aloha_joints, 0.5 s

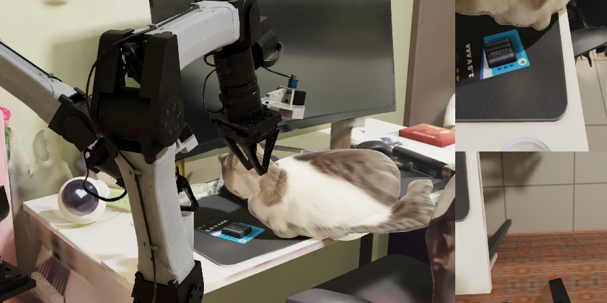R joints 12 78 85 -85 7 26, 248 -195 238, 23 -7 -97, -25 -97 1, 29. L joints -61 80 46 -17 -36 -36, 254 -26 134, 76 -17 -63, -22 -98 -1, 67. Camera -550 -797 578, 73 61 -30, 64 -77 0
[-1.070, 1.401, 0.809, -0.298, -0.628, -0.622, 0.70, 0.216, 1.353, 1.486, -1.491, 0.117, 0.451, 0.31]

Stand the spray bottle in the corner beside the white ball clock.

[-1.064, 1.395, 0.797, -0.289, -0.629, -0.614, 0.23, 0.216, 1.353, 1.486, -1.491, 0.117, 0.451, 0.31]
